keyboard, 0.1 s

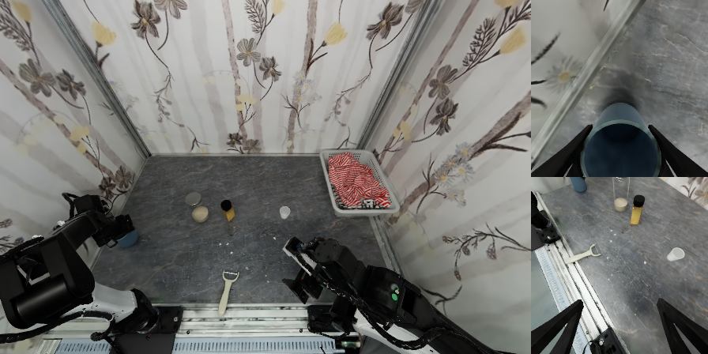R 91 609 169, -56 73 39, 57 1 82, 95. L -556 747 333, -22 92 32, 82 0 57, 73. Camera 804, 1 77 63, 100 -1 0

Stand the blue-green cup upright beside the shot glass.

L> x6
